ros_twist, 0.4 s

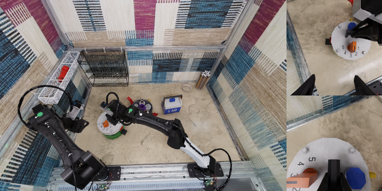R 303 277 156, 35 63 -69, 87 -49 -1, 18. L 218 397 262, 51 -24 -82, -43 -91 0, 67. Camera -113 60 882, 63 -1 -78, -3 -100 -1

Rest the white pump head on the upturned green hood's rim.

right_twist: {linear: {x: 0.001, y: -0.001, z: -0.001}, angular: {x: 0.00, y: -0.01, z: -0.01}}
right_gripper: {position: 0.004}
left_twist: {linear: {x: 0.000, y: 0.000, z: 0.000}, angular: {x: 0.00, y: 0.00, z: 0.00}}
left_gripper: {position: 0.068}
